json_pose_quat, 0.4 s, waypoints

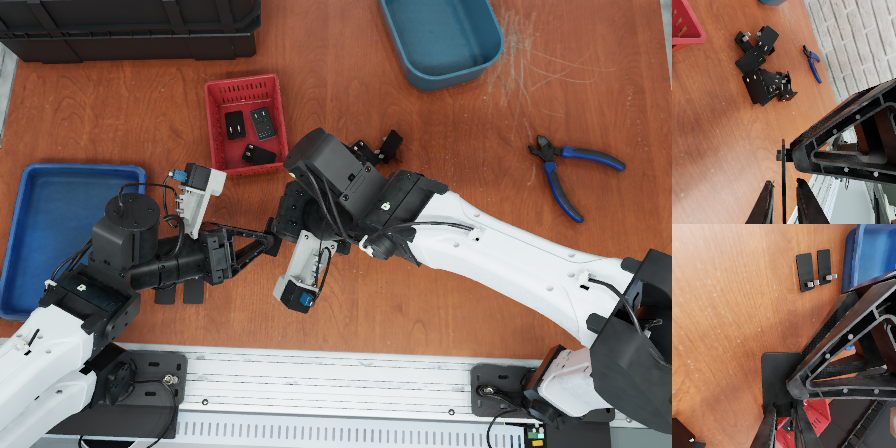R 202 69 120, 7 59 -81, 14 80 59, 14. L 184 100 109, 34 -84 -43, -32 -53 78, 15. Camera 8 4 855, 26 -1 -96, 4 -100 2
{"right": {"position": [0.202, 0.069, 0.120], "rotation": [0.012, 0.078, 0.947, 0.310], "gripper": 0.014}, "left": {"position": [0.184, 0.100, 0.109], "rotation": [0.481, 0.842, -0.058, 0.235], "gripper": 0.015}}

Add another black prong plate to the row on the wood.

{"right": {"position": [0.201, 0.067, 0.126], "rotation": [0.012, 0.076, 0.948, 0.310], "gripper": 0.006}, "left": {"position": [0.169, 0.141, 0.129], "rotation": [0.479, 0.843, -0.055, 0.239], "gripper": 0.016}}
